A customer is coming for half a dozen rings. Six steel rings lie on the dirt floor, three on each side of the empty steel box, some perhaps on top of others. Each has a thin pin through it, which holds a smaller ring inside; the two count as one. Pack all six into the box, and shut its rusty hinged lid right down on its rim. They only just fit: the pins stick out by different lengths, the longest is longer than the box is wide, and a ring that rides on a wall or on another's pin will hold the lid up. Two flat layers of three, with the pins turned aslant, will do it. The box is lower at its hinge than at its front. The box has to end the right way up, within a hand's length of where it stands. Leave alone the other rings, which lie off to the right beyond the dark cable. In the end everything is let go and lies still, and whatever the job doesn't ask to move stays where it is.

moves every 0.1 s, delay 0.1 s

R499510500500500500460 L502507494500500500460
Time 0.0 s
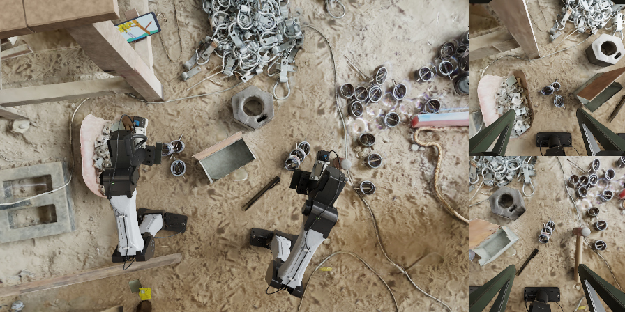C586 R566788259506588548599503483092 L431787284507586550599500486093

R498519499500500499460 L504514487500500500460
R498538501498500499460 L506530478499501501460
R497549501497500499465 L508540472499501501465
R497560502495500499477 L509551468497500501477
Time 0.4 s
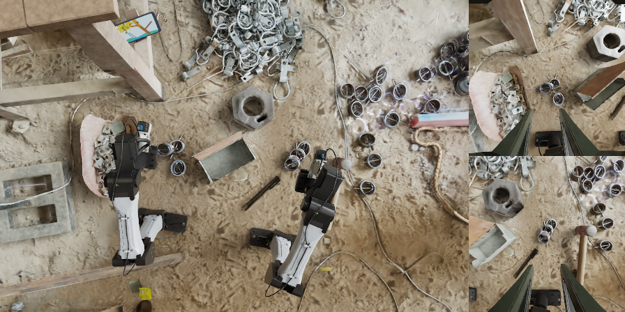C586 R565799260504589545599503484033 L433795280508588547599499484033

R498565502494500499494 L509556468496499501494
R499563502494501499500 L508558468495498502500
R499559502493501499500 L507557468495498502500
R500542502495501499500 L506551472496497501500
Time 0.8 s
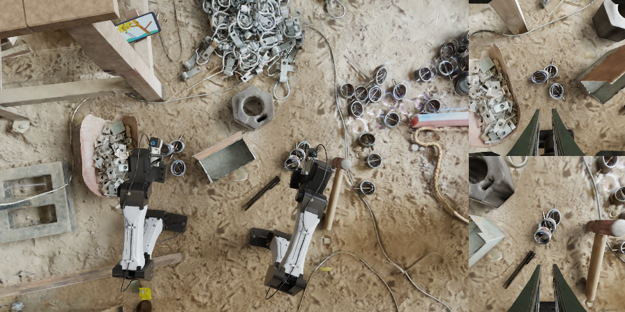C586 R565820261503592539599503485018 L436813270508590542598499482019

R500529501496501499500 L505545476497497501500
R501511502 L503531485498497501500
R501503503 L501521491498497501500
R501500503 L500510498499497501500
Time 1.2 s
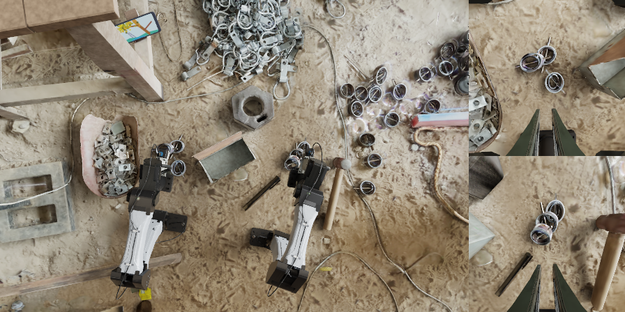C586 R564832260503594533599502484018 L439830260507593535598500482019

R501500503 L499504500
R500500503
R500500503
hold
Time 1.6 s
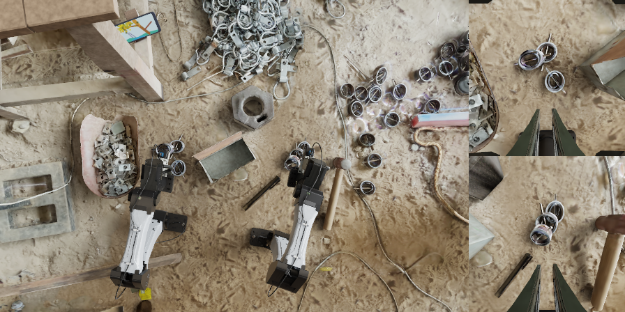C586 R564832261504594534599502484018 L439832259506594534598500483019

hold
hold
hold
hold
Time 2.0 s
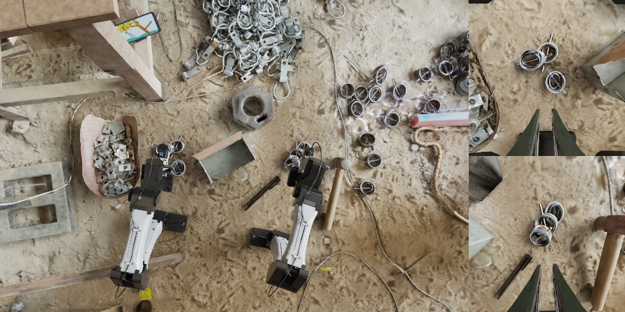C586 R565832261505594534599501484018 L439832260505594535599500484019

hold
hold
R497502500504507501500 L498502505503508502500
R495503501509515501500 L495504510505516504500
R489508498515529504500 L490508517508533509500
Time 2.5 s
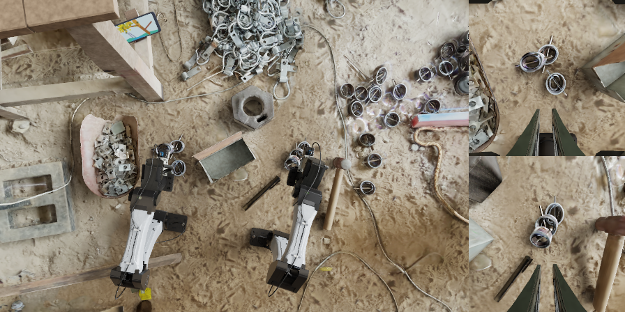C586 R564833262506593536598501481018 L438832261505593537598502482019

R487509498521540507500 L487510522510546513500
R486514496524547512500 L487513525512558518500
R489518496525551516500 L489514526514565521500
R498523499520545515500 L492516526515568524500
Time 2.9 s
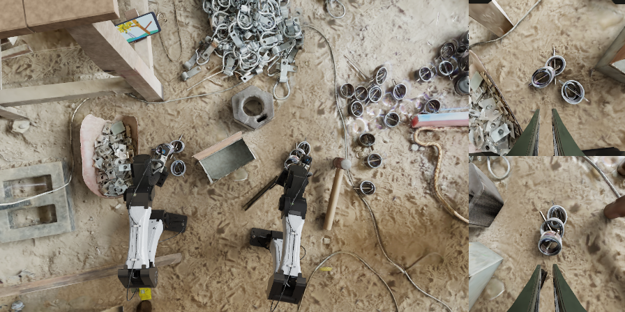C586 R559838263513585551590511457018 L433834269507588547588516456019

R506527503515537512500 L494518526516569525500
R513523505508525507500 L499521522515560522500
R514520503502515504500 L504526518514551519500
R511509502501508502500 L511526510508535511500
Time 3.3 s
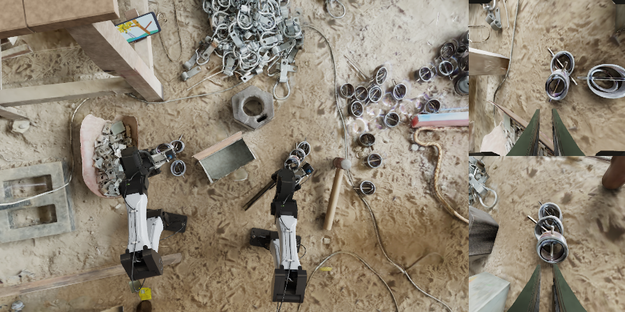C586 R557848264524577559565532431018 L429841280516582554537546419019

R507502500500505500500 L513524504503522505500
R507499499500504500500 L511515501501512501500
R506499500500503499500 L509507499500508499500
R506498500 L507502499500506499500
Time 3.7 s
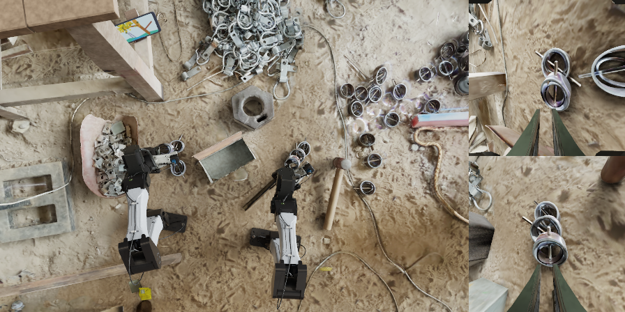C586 R558850265525578558563533429018 L430847282520581555516552416019

R506497500 L507501500500505498500
R505497500 L506501500500505498500
R504497500 L506501500500504498500
R502498501 L505501500500503498500
